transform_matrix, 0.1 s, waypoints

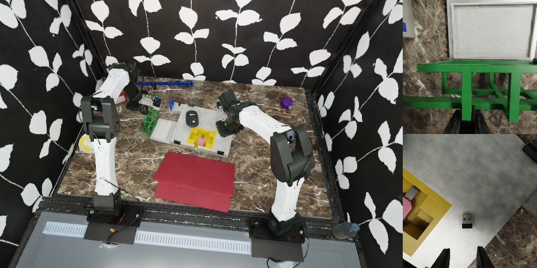R 372 -95 87, 26 14 -96, 45 -89 0, 28. L 449 280 83, -1 -22 -98, -99 16 -3, 12. Camera -175 -28 909, 54 4 -84, 9 -100 2
right matrix: 0.854 0.449 0.262 0.372 0.428 -0.894 0.135 -0.095 0.295 -0.004 -0.956 0.087; gripper: 0.028
left matrix: -0.167 -0.986 -0.010 0.449 -0.962 0.165 -0.217 0.280 0.216 -0.027 -0.976 0.083; gripper: 0.012

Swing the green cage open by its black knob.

right matrix: 0.856 0.447 0.262 0.371 0.427 -0.895 0.132 -0.095 0.293 -0.001 -0.956 0.087; gripper: 0.027
left matrix: -0.169 -0.985 -0.037 0.452 -0.960 0.173 -0.219 0.305 0.222 -0.002 -0.975 0.053; gripper: 0.010
